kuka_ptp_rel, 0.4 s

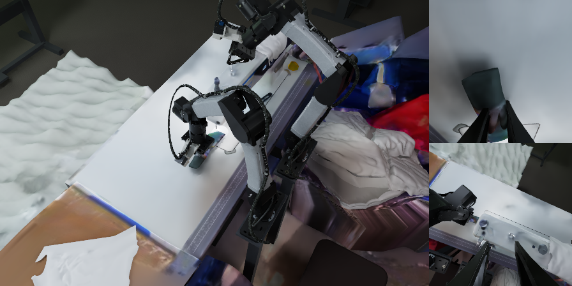R joints -8 76 101 -81 -11 -29, 290 -140 335, 57 12 -82, 38 -92 13, 42. L joints -16 106 65 -49 -1 -104, 307 46 15, 1 1 -100, 100 -5 0, 25. Camera -152 687 1097, 32 -52 -79, -85 -52 0

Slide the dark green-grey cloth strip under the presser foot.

R: GRIP(41.8)
L: PTP_REL {A1 -3.66, A2 1.51, A3 2.05, A4 -0.66, A5 0.00, A6 -3.87}
L: GRIP(0.0)
